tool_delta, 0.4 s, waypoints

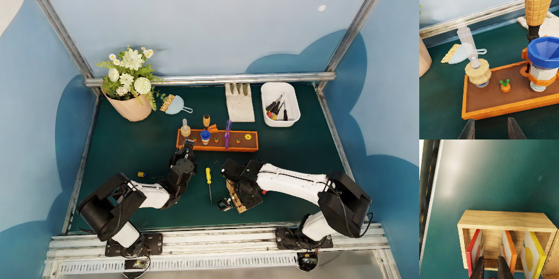R 143 886 236, 4 100 -5, -43 6 90, 15. L -89 834 421, 8 33 94, 96 21 -16, 30. Camera 935, 1 87 49, 100 -1 0

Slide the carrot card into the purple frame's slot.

R504509500495501500499 L500500499500500500501
